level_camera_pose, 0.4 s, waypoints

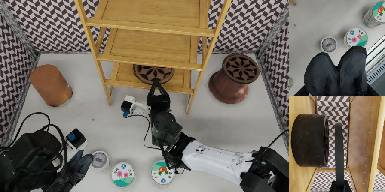R 33 574 378, -5 -2 100, -3 -100 -2, 9. L -198 566 118, 29 91 31, 73 0 -68, 73. Camera 830, -1 86 51, 100 1 0
R508644345495498600497400498009 L451641279529591531573500432073

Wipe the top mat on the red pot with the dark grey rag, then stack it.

R507645353492498600499400498000 L451642279529591531573499432032
